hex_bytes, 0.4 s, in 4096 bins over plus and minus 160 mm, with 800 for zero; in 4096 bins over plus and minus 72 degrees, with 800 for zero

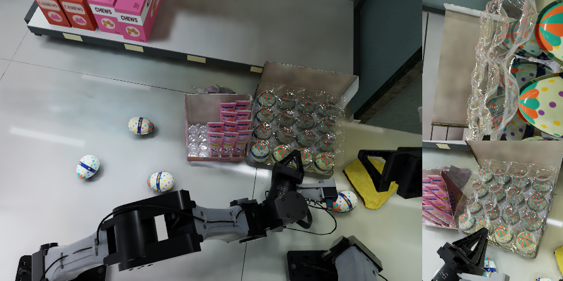R 323 490 185, -32 67 67, 94 28 17, 92. L 231 688 255, 43 13 89, 16 96 -22, 7. Camera 785, 3 92 39, 100 -3 0

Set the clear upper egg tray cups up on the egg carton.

8008008008008008000007FE8008057F88117FA47D
